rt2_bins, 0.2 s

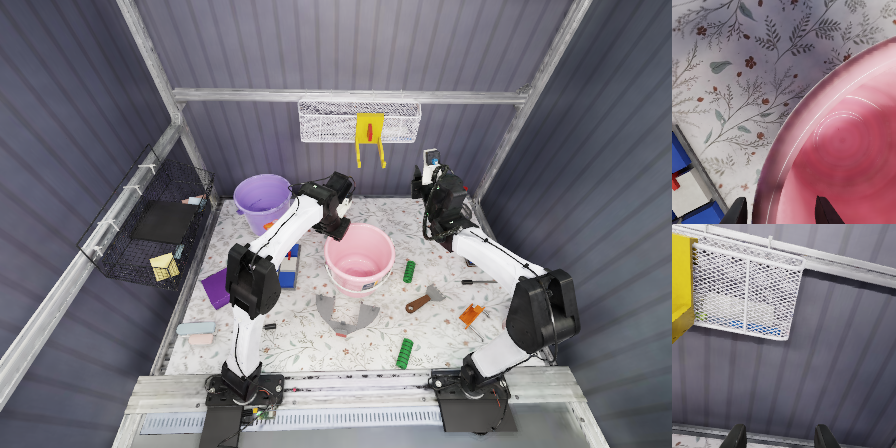R 503 -207 363, 100 -1 1, -1 -98 19, 37. L 398 57 192, 29 -16 -95, -49 -87 -1, 38. Camera -141 71 878, 64 -2 -76, -2 -100 1

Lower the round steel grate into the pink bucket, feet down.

0 132 117 112 130 129 121 152 126 129 135 130 128 128 149
